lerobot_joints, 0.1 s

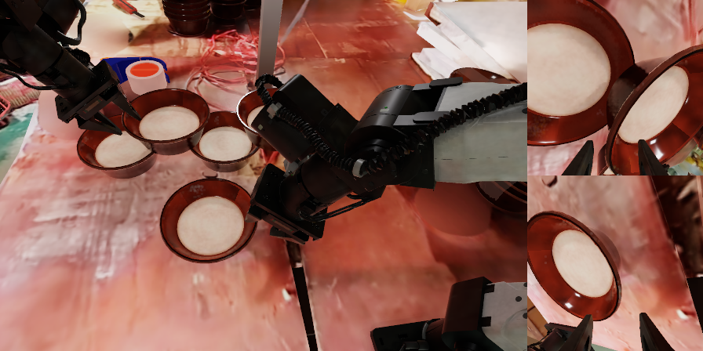R joints 49 78 49 -37 -8 75, 185 -65 97, 17 39 -91, -38 -82 -42, 42. L joints -12 111 91 -57 23 -38, 398 161 125, 14 -42 -90, 36 -82 44, 40. Camera -16 -14 465, 62 -13 -78, -13 -99 7
{"right_j1.pos": 48.9, "right_j2.pos": 77.6, "right_j3.pos": 48.8, "right_j4.pos": -36.8, "right_j5.pos": -7.5, "right_j6.pos": 75.2, "right_grip.pos": 44, "left_j1.pos": -11.7, "left_j2.pos": 110.8, "left_j3.pos": 91.4, "left_j4.pos": -56.7, "left_j5.pos": 22.6, "left_j6.pos": -37.5, "left_grip.pos": 43}

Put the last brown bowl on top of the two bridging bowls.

{"right_j1.pos": 49.3, "right_j2.pos": 84.1, "right_j3.pos": 47.6, "right_j4.pos": -29.9, "right_j5.pos": -7.3, "right_j6.pos": 75.3, "right_grip.pos": 44, "left_j1.pos": -11.5, "left_j2.pos": 110.5, "left_j3.pos": 91.3, "left_j4.pos": -57.2, "left_j5.pos": 22.4, "left_j6.pos": -37.3, "left_grip.pos": 46}
